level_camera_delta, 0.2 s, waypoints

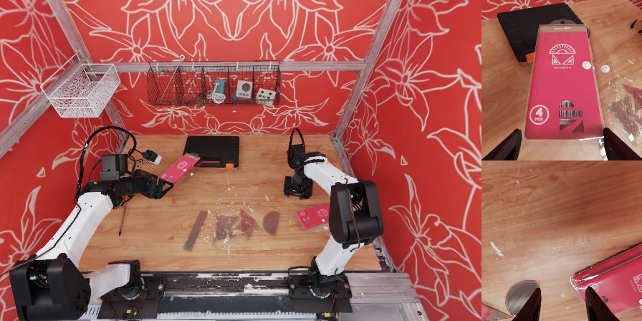R 210 768 502, 2 99 13, 98 1 -21, 45. L -285 663 493, 47 65 60, 85 -15 -50, 80. Camera 848, 0 74 67, 100 0 0

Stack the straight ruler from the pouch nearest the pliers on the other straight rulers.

R550488539512485498491 L571517488502516501459
